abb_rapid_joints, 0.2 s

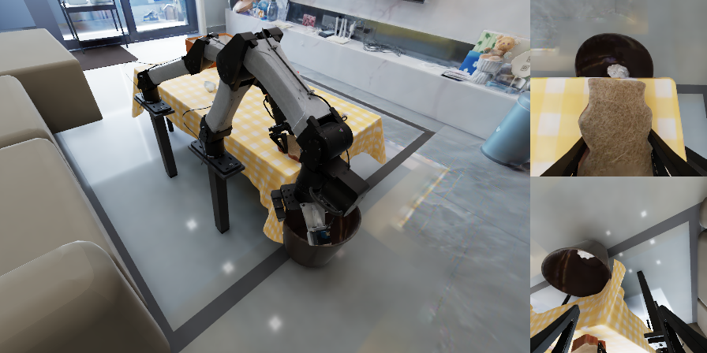R joints -92 120 94 -71 -4 26, -4 -597 63, 7 13 -99, -87 49 0, 94. L joints -65 156 141 -43 16 19, 224 -367 28, -4 -56 -82, -100 0 4, 62. Camera -350 -814 553, 52 51 -68, 74 -68 5
T_ROB_R: MoveAbsJ [-92.5,120.4,94.1,-71.4,-3.8,26.3], vmax, fine, tool0;
T_ROB_R: g_MoveTo 94.3;
T_ROB_L: MoveAbsJ [-65.3,156.2,140.7,-43.4,15.6,19.1], vmax, fine, tool0;
T_ROB_L: g_MoveTo 62.1;

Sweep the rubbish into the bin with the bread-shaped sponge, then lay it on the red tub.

T_ROB_R: g_MoveTo 94.6;
T_ROB_L: MoveAbsJ [-65.1,151.8,140.8,-44.2,14.5,18.2], vmax, fine, tool0;
T_ROB_L: g_MoveTo 47.7;
